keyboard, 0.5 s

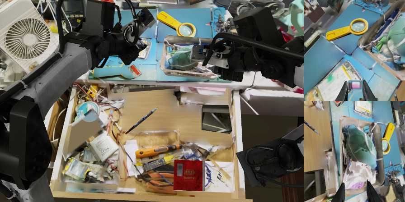R 111 595 344, -47 77 43, 17 -40 90, 31. L -89 609 425, 49 72 48, 58 15 -80, 21. Camera 700, -9 93 37, 100 9 0

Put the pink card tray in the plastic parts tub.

R> x1 L> d55 f30 w8 e9 j3 x21
